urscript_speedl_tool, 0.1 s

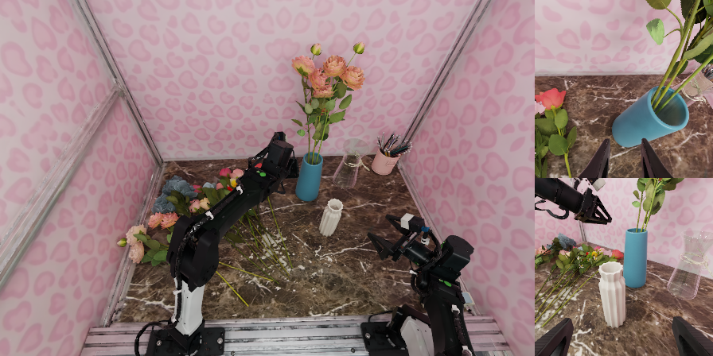R 334 672 356, -63 9 77, 77 0 64, 91. L 69 632 585, 35 52 78, 93 -28 -22, 29. Camera 876, -1 77 63, 100 1 0

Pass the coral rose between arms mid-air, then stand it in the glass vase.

speedl(in_tool([0.000, 0.000, 0.000, 0.00, 0.00, 0.00]), a=5) # right
rq_move(0) # right
speedl(in_tool([-0.064, -0.076, 0.036, 0.23, -0.29, -0.17]), a=5) # left
rq_move(171) # left
